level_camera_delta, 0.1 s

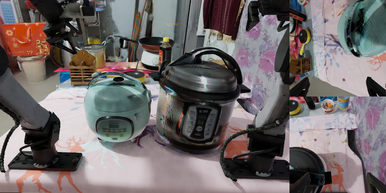R 367 64 659, 3 75 66, 100 0 -4, 93. L -211 105 647, 37 81 45, 2 48 -88, 93. Camera 437, 0 41 91, 100 -1 0

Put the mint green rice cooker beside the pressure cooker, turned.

R500500500500500500499 L507501503500506498501
